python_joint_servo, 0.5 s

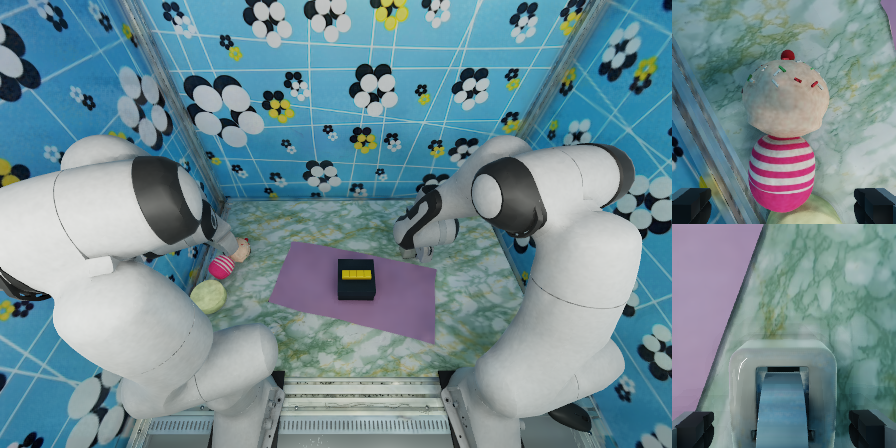R joints 16 24 -5 -139 5 163 -45, 471 -218 36, -1 -1 -100, 99 11 -1, 76. L joints 18 1 4 -151 0 153 95, 398 466 139, 0 0 -100, -47 -88 0, 78. Camera -114 66 881, 63 1 -77, 0 -100 -1
right.servo_j([0.285, 0.427, -0.086, -2.429, 0.090, 2.841, -0.778])
right.gripper.move(0.076)
left.servo_j([0.307, 0.024, 0.073, -2.638, -0.004, 2.666, 1.662])
left.gripper.move(0.078)

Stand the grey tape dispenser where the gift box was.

right.servo_j([0.256, 0.425, -0.057, -2.432, 0.089, 2.855, -0.781])
right.gripper.move(0.078)
